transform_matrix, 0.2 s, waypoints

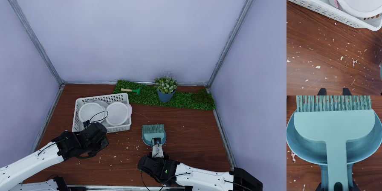R 181 -140 90, 74 4 -67, 5 -100 -1, 30. L 199 115 166, 44 -22 -87, 40 -82 41, 22. Camera -107 -77 907, 63 1 -77, 2 -100 0
right matrix: 0.675 0.045 0.737 0.181 0.022 -0.999 0.041 -0.140 0.738 -0.011 -0.675 0.090; gripper: 0.030
left matrix: 0.804 0.396 0.445 0.199 0.526 -0.822 -0.218 0.115 0.279 0.409 -0.869 0.166; gripper: 0.022

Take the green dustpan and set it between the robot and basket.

right matrix: 0.650 -0.020 0.759 0.170 -0.001 -1.000 -0.025 -0.120 0.760 0.015 -0.650 0.092; gripper: 0.020
left matrix: 0.834 0.465 0.297 0.180 0.544 -0.779 -0.310 0.084 0.088 0.420 -0.903 0.155; gripper: 0.015
